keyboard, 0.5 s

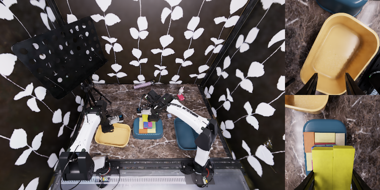R 59 719 378, -30 95 8, 0 -9 100, 58. L -203 764 319, 19 98 8, 34 1 -94, 50. Camera 899, 1 78 62, 100 -2 0

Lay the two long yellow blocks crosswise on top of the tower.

R> x10 L> x1
